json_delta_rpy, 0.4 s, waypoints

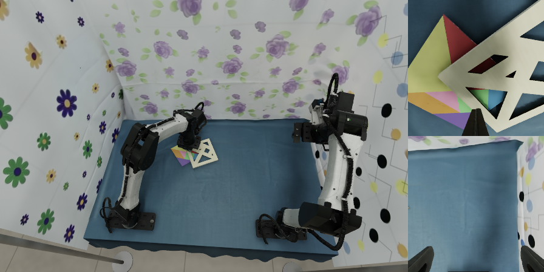R 269 -357 314, 45 0 -89, -2 -100 -1, 94. L 340 91 44, -1 -3 -100, -22 -98 3, 0. Camera -185 -10 967, 55 4 -83, 6 -100 0

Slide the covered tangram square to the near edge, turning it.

{"right": {"position": {"x": 0.0, "y": 0.0, "z": 0.1}}, "left": {"position": {"x": -13.7, "y": -35.7, "z": 4.9}, "rotation": {"roll": 1.2, "pitch": -3.7, "yaw": -7.0}, "grip": 0.37}}
